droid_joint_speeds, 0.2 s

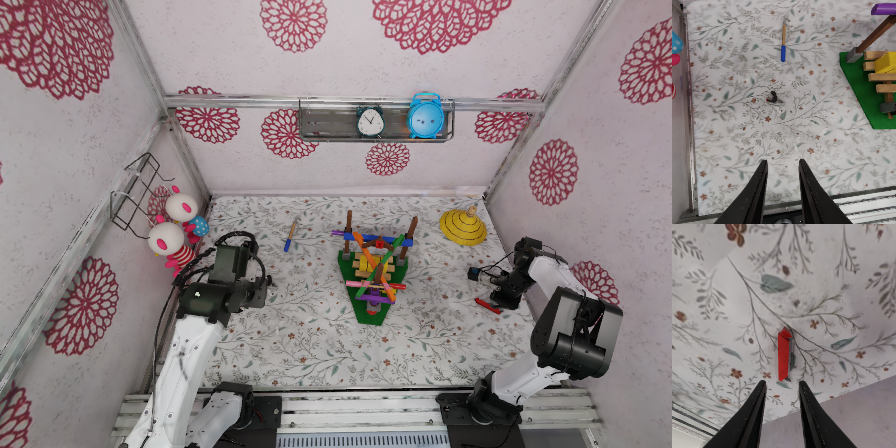R joints -24 99 65 -55 -1 -81, 275 -427 55, 3 0 -100, 84 -54 3, 34. L joints -8 60 62 -62 0 -1, 248 272 210, 50 -7 -86, -15 -99 -1, 33. Camera -93 83 909, 62 -3 -79, -2 -100 2

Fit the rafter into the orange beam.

[0.00, 0.13, -0.22, 0.30, -0.01, 0.00, 0.62, 0.00, 0.00, 0.00, 0.00, 0.00, 0.00, 0.63]
